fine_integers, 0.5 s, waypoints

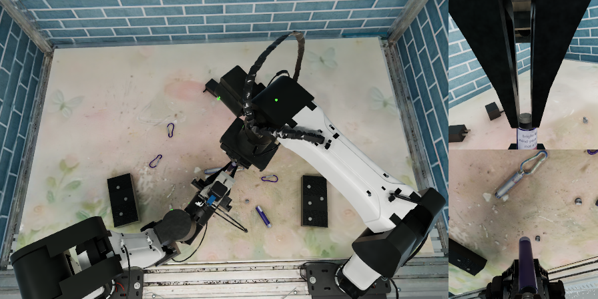R 257 -38 203, -6 26 -96, -59 -79 -17, 7. L 251 -25 166, 79 -61 5, -59 -78 -21, 12. Camera 52 -13 828, 35 0 -94, -3 -100 -2
25734,-3842,20324,-27653,8943,1969,691,25145,-2550,16636,17807,-8328,20158,1235

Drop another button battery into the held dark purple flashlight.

25766,-3829,20247,-27583,8865,1853,2191,25145,-2551,16586,17710,-8329,20143,0
